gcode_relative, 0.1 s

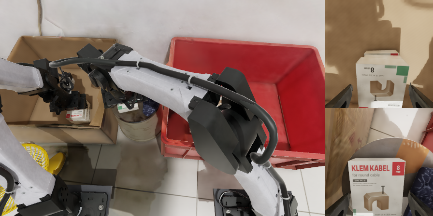R 318 130 212, 24 5 -97, 25 -97 1, 84. L 348 373 80, 16 3 -99, 15 -99 0, 83. Camera 46 6 730, 43 1 -90, 3 -100 0

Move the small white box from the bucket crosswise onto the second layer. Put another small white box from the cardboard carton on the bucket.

T1 G91 G1 X-0.2 Y-0.2 Z-0.7 A0.0 B0.0 C0.0 S84.1
T2 G91 G1 X-0.1 Y0.0 Z-1.1 A0.0 B0.0 C-0.2 S83.8
